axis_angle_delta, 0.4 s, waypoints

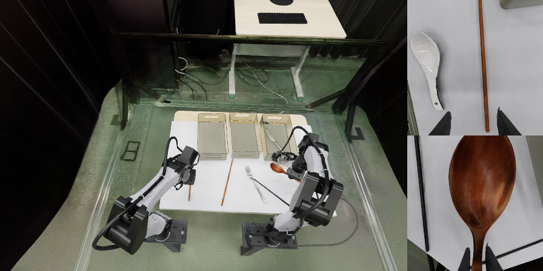R 250 -337 84, 2 -1 -100, 86 -51 2, 15. L 219 146 76, 27 -2 -96, -9 -100 0, 47. Camera -154 48 981, 56 2 -83, 4 -100 0

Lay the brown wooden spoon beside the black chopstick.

right position: -2.7 -3.9 -0.5; rotation: 0.03 0.03 -1.00 34.1; gripper: 0.0
left position: 0.1 -10.8 -0.4; rotation: 0.08 0.00 -1.00 4.9; gripper: 4.8
